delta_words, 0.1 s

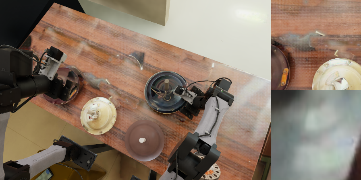R 135 828 165, -47 86 20, 50 7 86, 92. L -314 536 196, 22 88 42, 89 0 -46, 92. Camera 851, -12 96 27, 99 12 0

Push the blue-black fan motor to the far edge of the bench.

R left 70 up 26 away 47 tipaway 5 ccw 2 tipleft 2
